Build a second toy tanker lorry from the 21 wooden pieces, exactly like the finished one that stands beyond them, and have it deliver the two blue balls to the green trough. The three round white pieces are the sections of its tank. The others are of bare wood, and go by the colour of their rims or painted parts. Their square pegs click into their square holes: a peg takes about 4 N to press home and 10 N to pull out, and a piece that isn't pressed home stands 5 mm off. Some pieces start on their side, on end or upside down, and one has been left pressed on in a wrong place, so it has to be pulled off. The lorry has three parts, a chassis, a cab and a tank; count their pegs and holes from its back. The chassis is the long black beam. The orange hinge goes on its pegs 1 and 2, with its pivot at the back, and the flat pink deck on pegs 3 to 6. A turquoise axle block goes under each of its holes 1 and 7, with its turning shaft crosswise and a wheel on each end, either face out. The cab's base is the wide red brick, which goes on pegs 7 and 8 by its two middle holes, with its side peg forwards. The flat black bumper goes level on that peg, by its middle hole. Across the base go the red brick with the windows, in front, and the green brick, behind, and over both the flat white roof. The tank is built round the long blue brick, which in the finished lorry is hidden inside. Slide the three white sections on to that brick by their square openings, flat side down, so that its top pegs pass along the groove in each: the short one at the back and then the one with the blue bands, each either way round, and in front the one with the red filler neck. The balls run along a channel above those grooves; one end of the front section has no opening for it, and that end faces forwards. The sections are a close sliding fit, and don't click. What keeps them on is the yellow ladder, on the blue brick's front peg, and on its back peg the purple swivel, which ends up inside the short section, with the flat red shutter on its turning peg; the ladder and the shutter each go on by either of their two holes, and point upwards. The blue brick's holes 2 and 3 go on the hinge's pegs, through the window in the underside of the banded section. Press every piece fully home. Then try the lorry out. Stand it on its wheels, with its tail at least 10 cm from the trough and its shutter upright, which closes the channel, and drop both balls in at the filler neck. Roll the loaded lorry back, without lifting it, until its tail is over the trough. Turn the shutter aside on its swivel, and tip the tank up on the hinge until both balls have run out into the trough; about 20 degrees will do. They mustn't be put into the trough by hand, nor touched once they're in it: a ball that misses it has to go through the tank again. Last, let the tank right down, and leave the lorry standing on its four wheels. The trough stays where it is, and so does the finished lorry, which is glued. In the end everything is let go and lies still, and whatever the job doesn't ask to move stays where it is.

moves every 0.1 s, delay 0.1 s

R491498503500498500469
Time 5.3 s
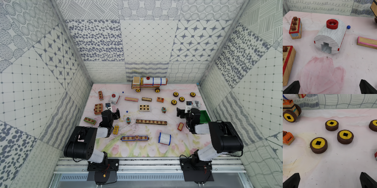C550 R590704381494541591600504505088 L444706374491544589599496512088

R481496506499497500469
R468492510499494499483
R463488515499493499500
R464486516499494499500
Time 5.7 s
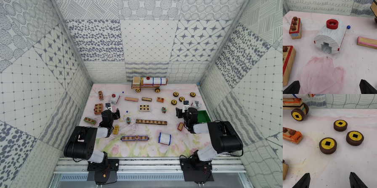C550 R580703382487542590599503513057 L444706374491544589599496512088

R464489515498494498500
R464492514497493498500
R462494514496493497500
R473498511496495498500
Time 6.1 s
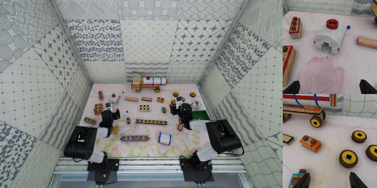C550 R569698386479542589598502522057 L444706374491544589599496512088

R472498510496494497500
R470499511496493497500
R462496513496490497500
R467496511497491497500
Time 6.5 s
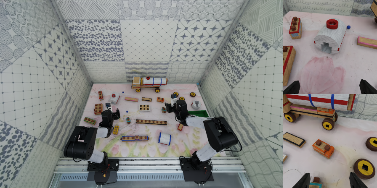C550 R556696390472544585595501531057 L444706374491544589599496512088

R468497510497490497500
R465499511496489496500
R457499512496486496500
R464499509496488497500
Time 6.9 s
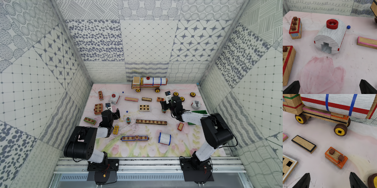C550 R546694394465547581592499540057 L444706374491544589599496512088

R465501507496488497500
R463502508496487497500
R455502511496485497500
R463502508496487497500
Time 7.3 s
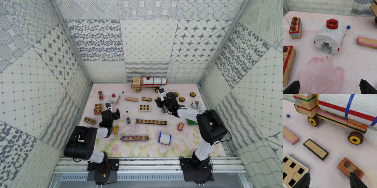C550 R534693398457549576586498550057 L444706374491544589599496512088

R463503507496486497500
R462505507496485496500
R455506510496483496500
R464507505496486497500
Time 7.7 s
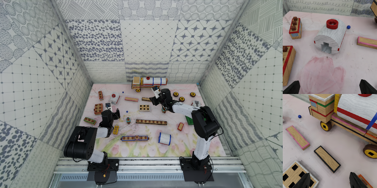C550 R523692402449552569579497561057 L444706374491544589599496512088

R464510503495485497500
R463512504495484496500
R456512508495482496500
R467511502496486497500
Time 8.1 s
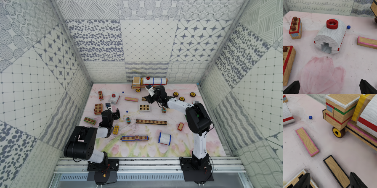C550 R513693405443554562572496570057 L444706374491544589599496512088

R468517499495485497500
R467520501494484496500
R459521507495482496500
R462528503495481496500
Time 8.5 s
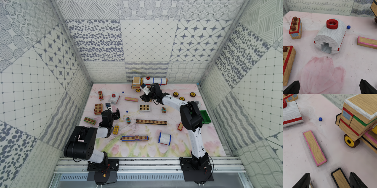C550 R501697410436557551560496580057 L444706374491544589599496512088

R469532497494483496500
R477532495494485496500
R482527496494487497500
R485521496495489498500
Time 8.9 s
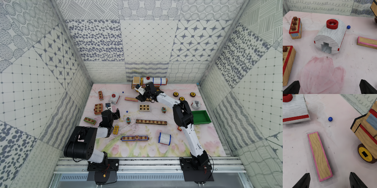C550 R494704411432560542550496587057 L444706374491544589599496512088

R487517494496491498500
R489516492497492499500
R490516492497493499500
R490516493497494499500
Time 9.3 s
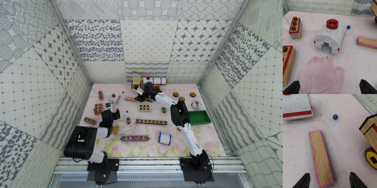C550 R491708411431562536544497590057 L444706374491544589599496512088

R491515495497495500500
R491515495497495500500
R492512494497495500500
R493509494498496500500
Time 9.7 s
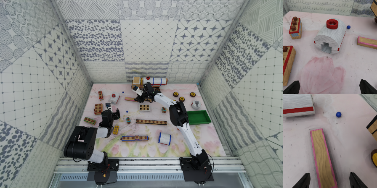C550 R490711411430563534542497591057 L444706374491544589599496512088

R494507494498496500500
R494506494498497500500
R495506494498497501500
R495506495498497501500
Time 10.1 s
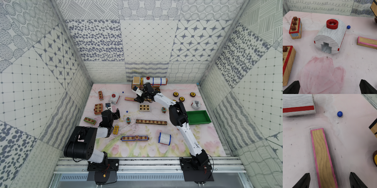C550 R489711411430563533541497591057 L444706374491544589599496512088

R496506495498498500500
R497505497
R499502498
hold
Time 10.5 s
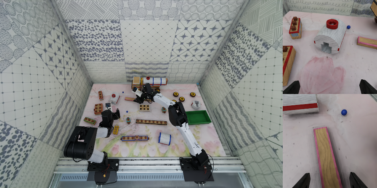C550 R488713410429564531539499592057 L444706374491544589599496512088

R500498501
R501498501
R501498501
hold
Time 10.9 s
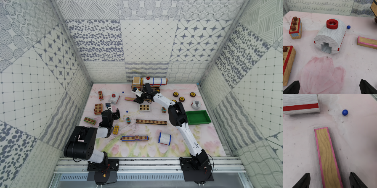C550 R488713410429564530539499592057 L444706374491544589599496512088

hold
R499505502
R497509504
R496512505
R496513504
R497512502
R496510502
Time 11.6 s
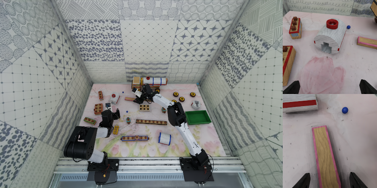C550 R487716411429564530539500592057 L444706374491544589599496512088

R494507503
R493507504
R494506503
R496504502
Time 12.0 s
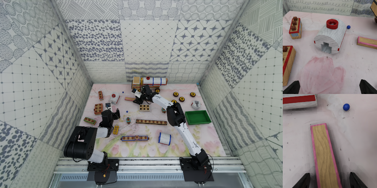C550 R486719411429564530538500592057 L444706374491544589599496512088

R498502502
R498501503
R498501503
R498501502
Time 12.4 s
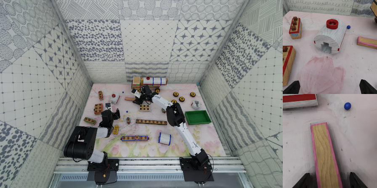C550 R486719411429564530538500592057 L444706374491544589599496512088

R499501502
R499501502
hold
R501503500
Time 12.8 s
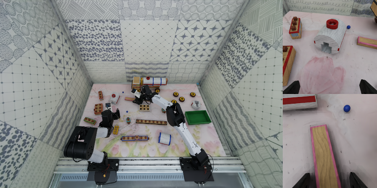C550 R486719411429563530538499592057 L444706374491544589599496512088

R501501500
hold
hold
hold
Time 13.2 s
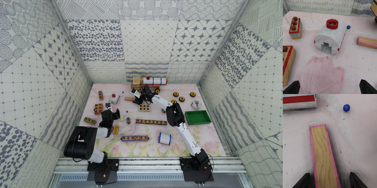C550 R486719412429563531539499592057 L444706374491544589599496512088

R501501499499500500460
R500501499499500500460
R501501499499500500462
R500501499499500500469
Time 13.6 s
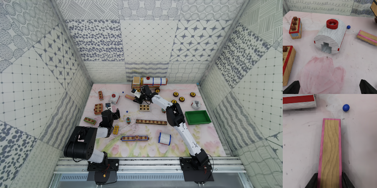C550 R486719412429563531539499592031 L444706374491544589599496512088

R501501499499500500469
R501501499499500500469
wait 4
R500491499501500501490
R500481500
R508466491502497501490
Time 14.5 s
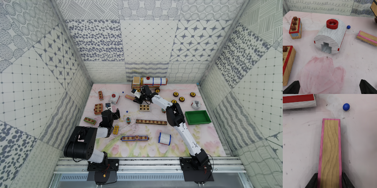C550 R486719411429564531539499592031 L444706374491544589599496512088

R517453483502495501490
R523448473502493501490
R523444472505492502490
R524447474506492503490
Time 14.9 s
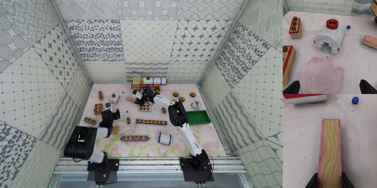C550 R490716403430567525536503593031 L444706374491544589599496512088

R517457484507493504490
R517464483507493504490
R519468479507493504490
R524468471506492503490
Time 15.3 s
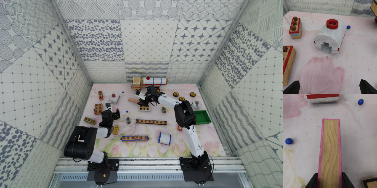C550 R498709395430568521532503595031 L444706374491544589599496512088

R516464483508493505490
R515462484509493506490
R517467480509493505490
R524473471506492504490
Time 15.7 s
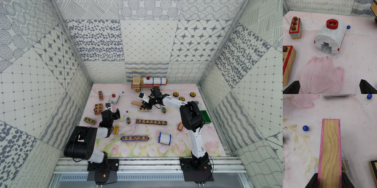C550 R505706386429568518528504596031 L444706374491544589599496512088

R517472480507493504490
R517472481507493504490
R519476477507492504490
R524480469505492503490
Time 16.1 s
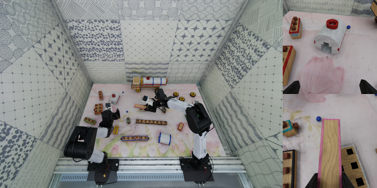C550 R512704377428568515523503597031 L444706374491544589599496512088

R518480478506493504490
R518481477506493504490
R519485473505492503490
R524488467504491503490
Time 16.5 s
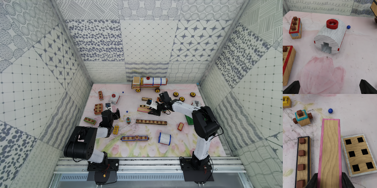C550 R519703368427568512519503598031 L444706374491544589599496512088

R518486476504493503490
R518492476504492503490
R517497475503492503490
R518501473503492502490
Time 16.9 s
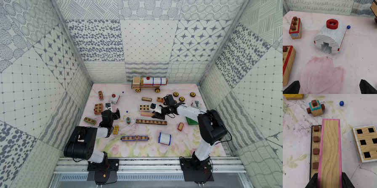C550 R526704360427568509514502599031 L444706374491544589599496512088

R514498479503493503490
R507498487504493503490
R503500492504494504490
R501502494503494504490
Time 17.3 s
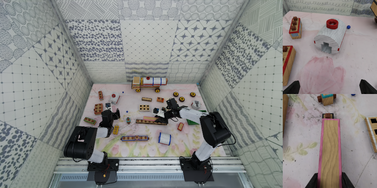C550 R531708353427568505509503600031 L444706374491544589599496512088

R500502496503495504490
R499502500503496503490
R500504501502497503490
R500506500502498503490
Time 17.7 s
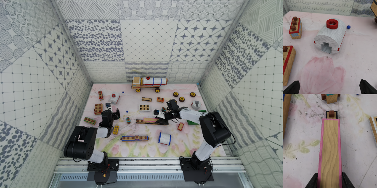C550 R531709352427568504506501600031 L444706374491544589599496512088

R501506500501499503490
R500504501501499503490
R500501502501499503490
R500498502501499503490
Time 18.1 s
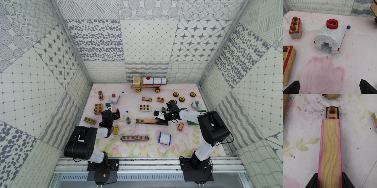C550 R531712352427568504506501600031 L444706374491544589599496512088

R500497501501498503490
R500497500501498503490
R500497500501498503490
R499497500
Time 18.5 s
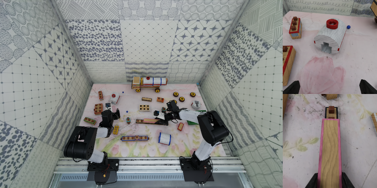C550 R531712352426567504506500600031 L444706374491544589599496512088

R499498499
hold
hold
hold
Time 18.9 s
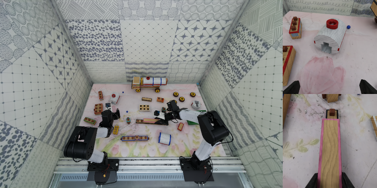C550 R531712352425566504505500600031 L444706374491544589599496512088

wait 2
R502502502500501499490
R503502503501501498490
R502503503
R502503502
